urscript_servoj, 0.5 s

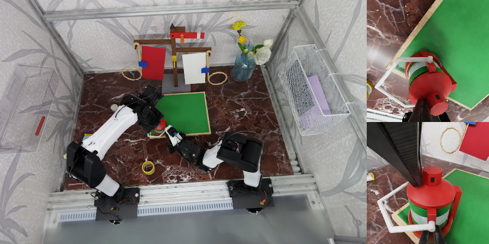R joints 64 109 33 65 24 4, 259 69 111, 76 63 -16, 64 -77 1, 8. L joints -34 93 82 -66 3 -75, 279 107 166, 16 -18 -97, 64 -73 24, 0. Camera -135 4 987, 45 -2 -89, -7 -100 -1
servoj([1.1190, 1.8960, 0.5796, 1.1325, 0.4151, 0.0631]) # right
rq_move(234) # right
servoj([-0.5872, 1.6192, 1.4364, -1.1497, 0.0593, -1.3160]) # left
rq_move(255) # left

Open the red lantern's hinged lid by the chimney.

servoj([1.1093, 1.8924, 0.5731, 1.1420, 0.3678, 0.0519]) # right
rq_move(255) # right
servoj([-0.6235, 1.7870, 1.7108, -1.2560, 0.0338, -1.3639]) # left
